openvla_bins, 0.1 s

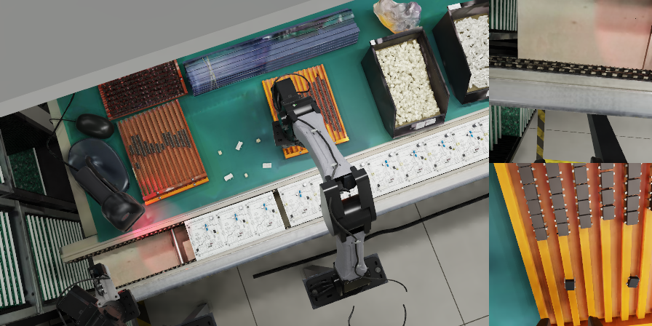R 128 -65 1322, 3 18 98, 99 -16 0, 26. L -301 340 1191, -7 4 100, 91 -41 8, 30. Camera 1337, 0 -19 -98

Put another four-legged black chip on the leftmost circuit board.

129 127 129 128 128 128 75 128 128 128 128 128 128 83
